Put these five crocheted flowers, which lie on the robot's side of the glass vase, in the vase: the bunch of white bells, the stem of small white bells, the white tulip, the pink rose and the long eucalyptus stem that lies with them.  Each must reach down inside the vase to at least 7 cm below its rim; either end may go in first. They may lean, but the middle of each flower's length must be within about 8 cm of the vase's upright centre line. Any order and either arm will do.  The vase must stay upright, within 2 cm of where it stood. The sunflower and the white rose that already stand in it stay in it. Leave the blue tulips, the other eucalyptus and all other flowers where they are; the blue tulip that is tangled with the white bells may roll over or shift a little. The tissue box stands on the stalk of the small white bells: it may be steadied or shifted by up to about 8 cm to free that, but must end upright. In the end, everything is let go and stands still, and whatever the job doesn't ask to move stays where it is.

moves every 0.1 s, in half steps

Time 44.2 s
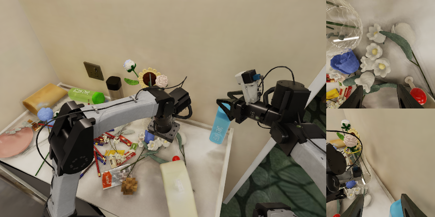C547 R549604361440528575579503561056 L502652354503598521589506456052

L503542508500508500500
L494552501498506504500
L490552501495504505500
L490552503496504503500
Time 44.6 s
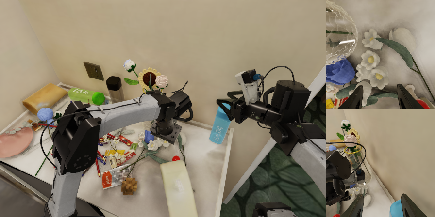C547 R549604361440528575579503561056 L503657355504598522589506454052

L488542501496504503500
L488538501496504503500
L490534501
L490536501
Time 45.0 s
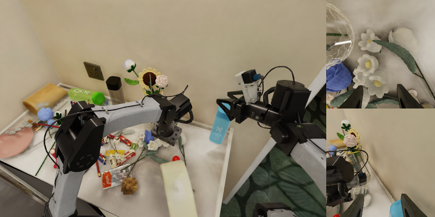C547 R549604361440528575579503561056 L504660356504598522588507453052

L486538498
L486536500
L486536500
L488532499
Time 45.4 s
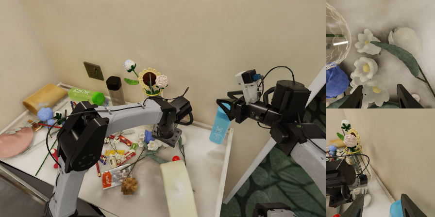C547 R549604361440528575579503561056 L504663356504598521588507453052

L486526498
L486522498
L486520498
L486520498
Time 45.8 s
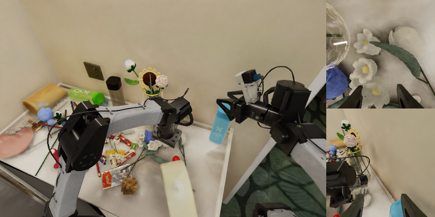C547 R549604361440528575579503561056 L504664356504598521588507453052

L486520498
L488514499
L492508501
L498504500
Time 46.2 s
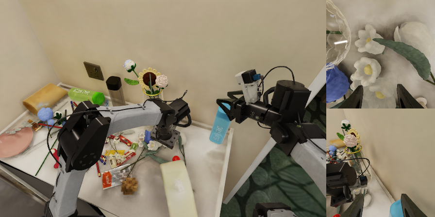C547 R549604361440528575579503561056 L502666356502598520588508452052

hold
hold
L500500498500498500494
L500500500500498500494
